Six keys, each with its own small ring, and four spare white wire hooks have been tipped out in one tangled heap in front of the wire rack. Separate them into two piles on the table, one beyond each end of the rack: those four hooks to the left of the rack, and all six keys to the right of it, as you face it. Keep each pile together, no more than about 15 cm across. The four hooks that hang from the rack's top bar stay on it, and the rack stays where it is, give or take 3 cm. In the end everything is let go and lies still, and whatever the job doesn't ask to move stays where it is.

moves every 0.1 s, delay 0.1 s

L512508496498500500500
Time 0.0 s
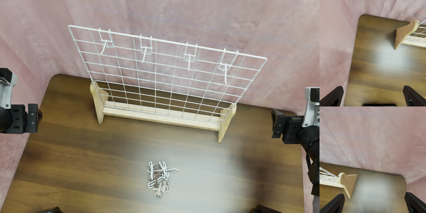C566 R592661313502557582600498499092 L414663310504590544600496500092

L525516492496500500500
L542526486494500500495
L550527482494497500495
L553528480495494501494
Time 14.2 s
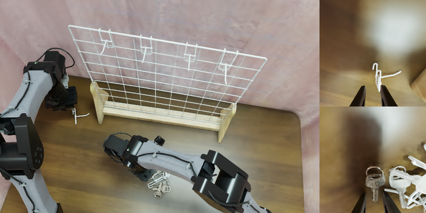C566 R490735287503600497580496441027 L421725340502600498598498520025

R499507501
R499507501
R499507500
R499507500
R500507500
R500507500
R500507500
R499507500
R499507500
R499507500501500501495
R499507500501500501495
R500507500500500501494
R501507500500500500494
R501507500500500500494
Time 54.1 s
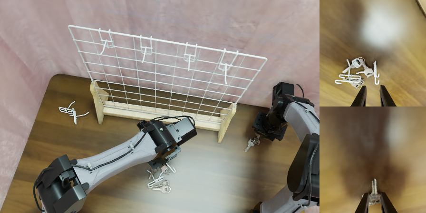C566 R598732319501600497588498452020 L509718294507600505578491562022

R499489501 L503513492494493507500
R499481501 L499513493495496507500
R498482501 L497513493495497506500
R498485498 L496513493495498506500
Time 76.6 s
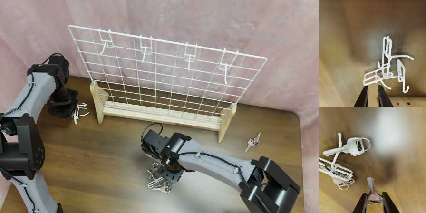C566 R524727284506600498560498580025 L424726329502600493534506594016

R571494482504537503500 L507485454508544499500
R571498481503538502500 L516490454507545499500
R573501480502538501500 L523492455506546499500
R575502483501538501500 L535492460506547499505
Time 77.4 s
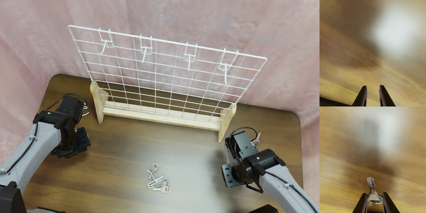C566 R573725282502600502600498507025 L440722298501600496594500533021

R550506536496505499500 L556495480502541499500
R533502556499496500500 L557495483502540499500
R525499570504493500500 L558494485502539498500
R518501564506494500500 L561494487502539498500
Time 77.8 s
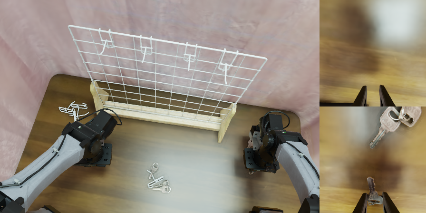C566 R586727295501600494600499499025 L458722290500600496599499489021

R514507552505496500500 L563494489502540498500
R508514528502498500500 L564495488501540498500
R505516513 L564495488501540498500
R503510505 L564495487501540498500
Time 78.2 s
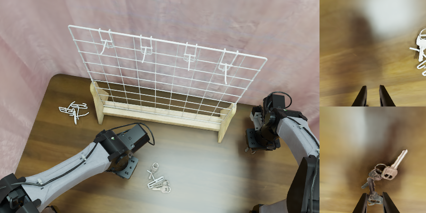C566 R590732308502600497600498502025 L480722285500600497584498445021

R503505502 L563495485501540499500
R502503499501500500514 L555495486500536499500
R501504497500500500511 L547496487500532500500
R501499496500500500506 L531497490499525501500
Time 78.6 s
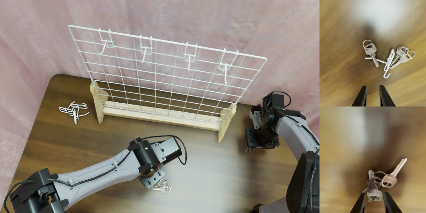C566 R590732310502600499600498502036 L497721282501600498562498421021

R501495495 L521497492499519502500
R501487495 L510497494499512502500
R501479495 L505498495499508502500
R501480495 L502498496499505502500
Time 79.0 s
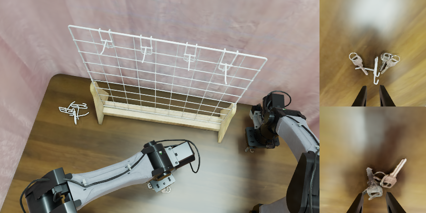C566 R590731310502600498600498502036 L502721281501600498551498414021

R501484494 L502498497499504502500
R500489491 L503498497499503502500
R500491491 L503498497
R501491493 L502499497
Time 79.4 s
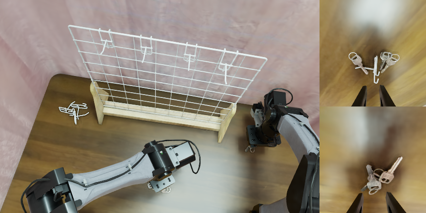C566 R590729310502600498600498502036 L503721280500600497549498413021

R501491494 L500500498
R501493495
R500496496
R500499497
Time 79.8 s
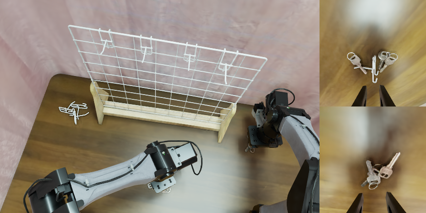C566 R590726309502600499600498502036 L502721280499600497548498412021

hold
hold
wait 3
L504513502500500499506
L507527504500500499506
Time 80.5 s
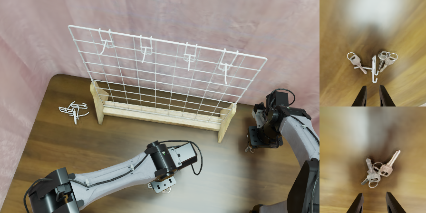C566 R590726309502600498600498502036 L502721280498600497548498412023

L507527504
L505523503
L503519502
L504519502
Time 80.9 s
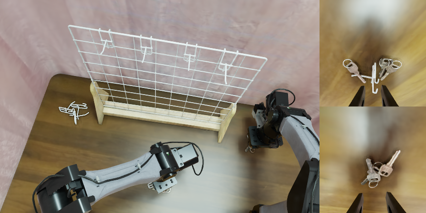C566 R590726309502600498600498502036 L504727280497600496548498412026

L502520502
L502519501
L502514501501500498495
L502510501501500498495
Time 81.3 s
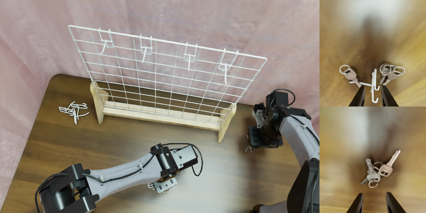C566 R590726309502600498600498502036 L504731280498600496547498412025

L501508501501500498494
L500508501500500499494
L499508500500500499494
L499507500500500499494
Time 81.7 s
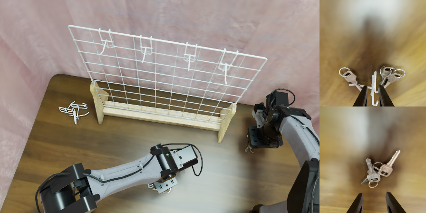C566 R590726309502600498600498502036 L504732281499600497547498412015

L499506500500500499494
L501503501500500499495
L502501501500500499495
L501500500500500500495
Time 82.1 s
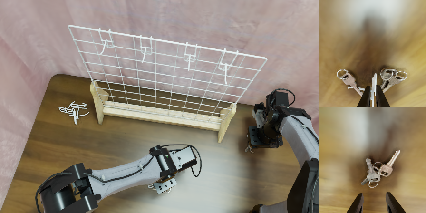C566 R590726309502600498600498502036 L504733281499600497547498412007

L500500500500500500495
hold
L493498496
L486496491
L480490488
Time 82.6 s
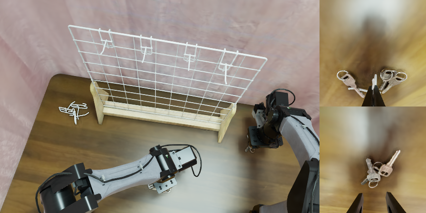C566 R590726308502600498600498502036 L504733281500600498547498412002

L475484485499500501507
L483474488
L490463492
L495466495
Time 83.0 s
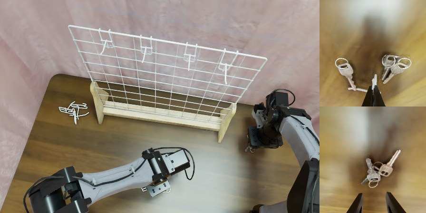C566 R590727308502600498600498502036 L498730278498600497547498412002

L498471496
L498478497
L498481497
L499481498
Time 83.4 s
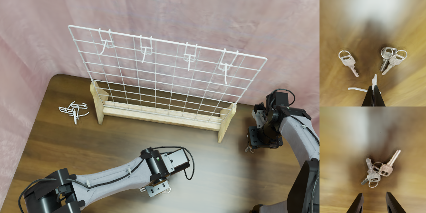C566 R590727308502600498600498502036 L497728278497600496547498412002

L500481498
L501483498
L501489499
L500496499
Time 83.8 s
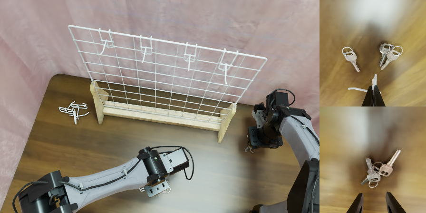C566 R590727308502600498600498502036 L498723277500600497547498412002

hold
hold
hold
hold
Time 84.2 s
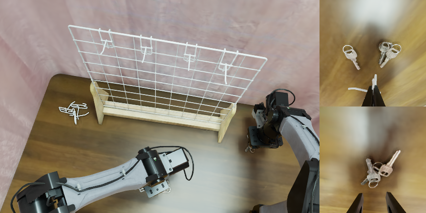C566 R590727309502600498600498502036 L497723277499600497547498412002

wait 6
R494500492500503500500 L485501506500494500500
R489500483500506500500 L469500511500488500500
R481499471500511500500 L445499518500480500500
R475499465500515500500 L430497524501473500500
R469499461500518500500 L424497526501470499500
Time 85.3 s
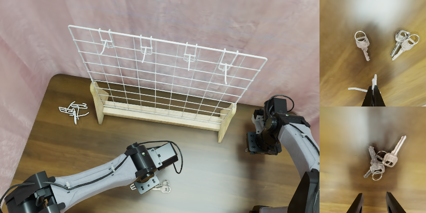C566 R586726301502600499600498496036 L483723282498600496561498421002

R466499458499521500500 L424498526501470499500
R463499459498523500495 L422501524501471500500
R460500458496525500495 L422501522500472501500
R457501459495527500500 L422502522499474501500
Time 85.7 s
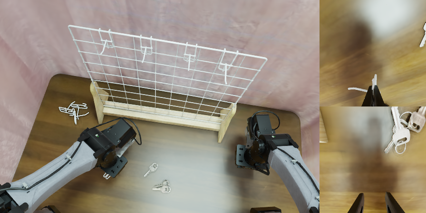C566 R574726290501600503598499482031 L459721292502600498586498448002

R456501461495528500500 L423501523499476501500
R454500467495529500500 L426502527498477501500
R453500472495531500500 L431502531497478501500
R451500479495532499495 L443501546497486501500
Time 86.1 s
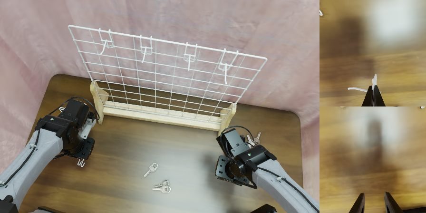C566 R557726280500600501594501466031 L434720302502600500598498480002

R449499487496532499495 L453502558497494501500
R445496498497531499500 L470504565
R442496505499531500500 L481505566497503500500
R441497509500528500500 L491508557497504500500
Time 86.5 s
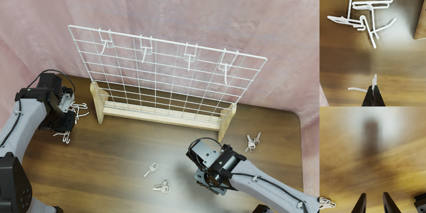C566 R541725276502600497584497446027 L423719326502600501599498488002

R441498510500526501500 L496511546496503500500
R441499510500519500500 L496518521495502500500
R442499510499513500500 L497523506494502500500
R443500508499509499500 L497521494494502500500
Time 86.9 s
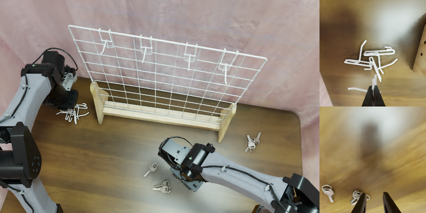C566 R522724280499600498574499432027 L423721339502600502599498486002

R446501507498506498500 L497517494495501500500
R453502504498505497500 L497515495496501500515
R461504501497504495500 L497515495496501500515
R473505497496503494500 L496506495496501500510
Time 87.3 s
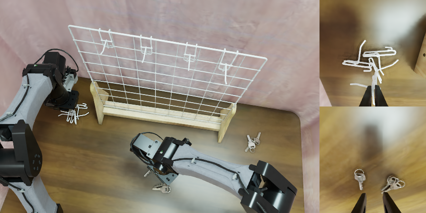C566 R502723285495600501571504430027 L423722339502600501599498486016

R479506496496503494500 L496497494496501500500
R488506495496502493500 L495479491497501500500
R492507494496502493500 L494463489
R498507492496501493500 L494461487
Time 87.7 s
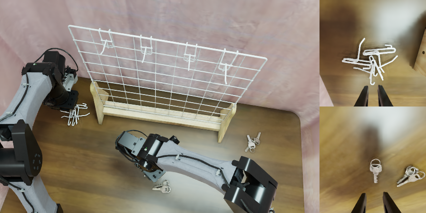C566 R496723287495600500570504429027 L422719339502600499599498486016

R502508491496501493500 L494461484
R504508491496501494500 L496471485
R503508492496501494500 L496479488
R503508492497501494500 L497486492
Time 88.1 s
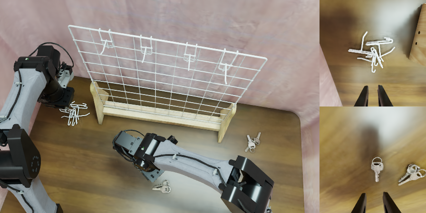C566 R495723286496600500570503429027 L422712336502600497599498486016

R503508492497501494500 L497488494
R503507493497501495500 L497488495
R503504496498501497500 L497488496
R502501499 L497489497
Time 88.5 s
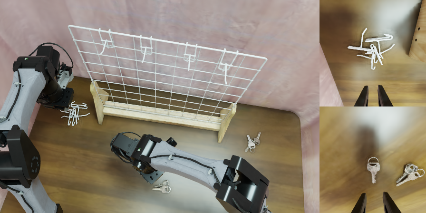C566 R496725284501600497570498428027 L421711335502600496599497485016

L498492499
L499496500
hold
hold
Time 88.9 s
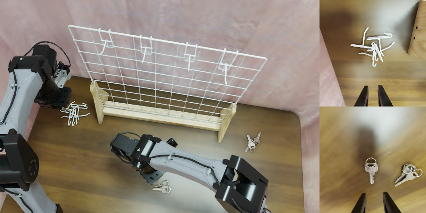C566 R496725284501600497569497428027 L421709335502600498599498485016

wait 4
R497511502
R494522503
R494523502
R495520502
R497516501
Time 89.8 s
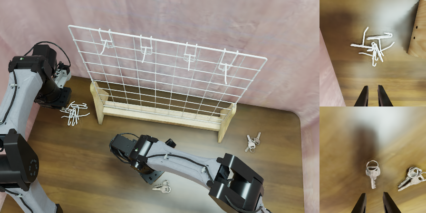C566 R495729285502600496569496428027 L421709335502600498599498485016

R498517501
R499520500
R500522500
R500520500
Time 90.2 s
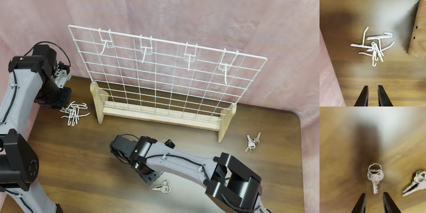C566 R495733285502600497569496428027 L421709335502600498599498485016

R500517500
R500513500500501501495
R500510500500501501495
R500508500500501500494
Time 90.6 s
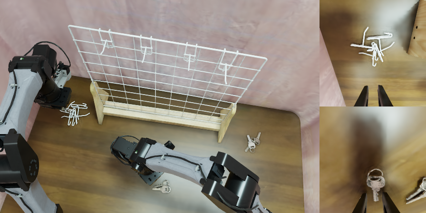C566 R495735285501600497569497428023 L421709335502600498599498485016

R501508499500500500494
R501508499500500500494
R501506500500500500494
R501505500500500500494
